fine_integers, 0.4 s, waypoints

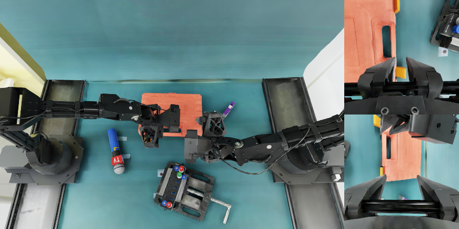R 52 -80 206, 56 41 -71, 79 -3 61, 59. L 78 46 106, 2 -31 -95, -100 4 -4, 22. Camera -202 -7 873, 42 1 -91, 0 -100 -2
5178,-8043,20631,18472,20680,11079,5860,7838,4637,10558,20178,-21135,3526,2192

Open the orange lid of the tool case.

4950,-8125,19900,18280,20725,10857,5978,9034,3439,9244,20108,-21130,3583,2226
